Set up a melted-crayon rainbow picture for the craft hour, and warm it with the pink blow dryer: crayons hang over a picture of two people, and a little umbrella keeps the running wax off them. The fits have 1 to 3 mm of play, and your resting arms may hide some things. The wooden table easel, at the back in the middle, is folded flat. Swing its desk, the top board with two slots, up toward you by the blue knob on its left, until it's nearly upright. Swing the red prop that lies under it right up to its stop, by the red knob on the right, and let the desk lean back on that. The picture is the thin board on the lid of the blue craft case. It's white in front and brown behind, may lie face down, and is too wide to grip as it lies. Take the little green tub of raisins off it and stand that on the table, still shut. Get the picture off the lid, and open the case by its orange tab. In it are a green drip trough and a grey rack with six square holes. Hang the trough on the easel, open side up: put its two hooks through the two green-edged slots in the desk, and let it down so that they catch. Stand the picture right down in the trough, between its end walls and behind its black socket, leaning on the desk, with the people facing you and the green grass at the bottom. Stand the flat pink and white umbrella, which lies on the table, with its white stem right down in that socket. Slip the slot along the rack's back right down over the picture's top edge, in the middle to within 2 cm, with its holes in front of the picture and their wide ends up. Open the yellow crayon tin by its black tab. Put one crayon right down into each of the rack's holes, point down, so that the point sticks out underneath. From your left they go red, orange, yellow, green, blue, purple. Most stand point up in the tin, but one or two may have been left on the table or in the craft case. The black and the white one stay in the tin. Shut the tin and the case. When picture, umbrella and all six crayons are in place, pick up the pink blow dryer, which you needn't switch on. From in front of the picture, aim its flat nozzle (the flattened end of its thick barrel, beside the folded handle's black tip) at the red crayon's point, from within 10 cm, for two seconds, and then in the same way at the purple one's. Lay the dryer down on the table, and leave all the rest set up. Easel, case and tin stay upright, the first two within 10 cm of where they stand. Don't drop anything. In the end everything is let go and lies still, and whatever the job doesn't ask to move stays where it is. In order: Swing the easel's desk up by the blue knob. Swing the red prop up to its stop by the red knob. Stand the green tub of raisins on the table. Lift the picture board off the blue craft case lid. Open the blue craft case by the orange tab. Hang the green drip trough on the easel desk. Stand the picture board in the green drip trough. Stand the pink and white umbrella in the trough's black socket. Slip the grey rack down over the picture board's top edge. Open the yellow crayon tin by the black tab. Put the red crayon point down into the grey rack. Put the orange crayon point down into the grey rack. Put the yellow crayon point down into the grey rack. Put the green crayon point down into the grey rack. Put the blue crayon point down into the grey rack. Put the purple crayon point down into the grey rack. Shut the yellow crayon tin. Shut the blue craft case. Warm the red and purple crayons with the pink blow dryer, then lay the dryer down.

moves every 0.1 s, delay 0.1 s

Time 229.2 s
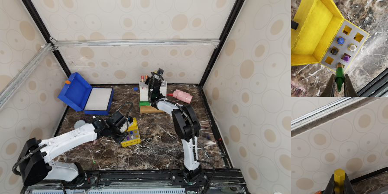C550 R509650432511499599592538491013 L462691335524594525570501429015

R494519501487495492490 L497460497
R494519501486494490490 L496462497
R494519501485493490490 L495467496
R494518501485493490490 L495469495
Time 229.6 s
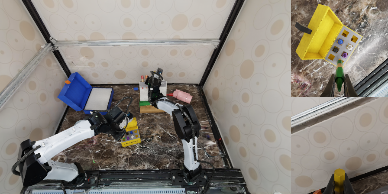C550 R509651432509502600593534490013 L463681336525593526570501429015

R493516501486493491490 L495472495
R493516501485492490490 L495481495
R493516501484491489490 L495488495
R493517502483490488490 L496492496
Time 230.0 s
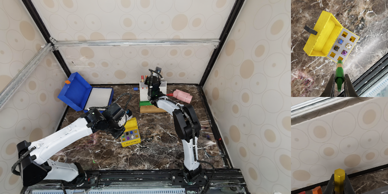C550 R508652433507508599596528491013 L462675336525593526570501429015

R493516501482490487490 L497492497
R494516501482490487490 L498491498
R494516501482491487490 L499491499
R494513502483491488490 L499492499
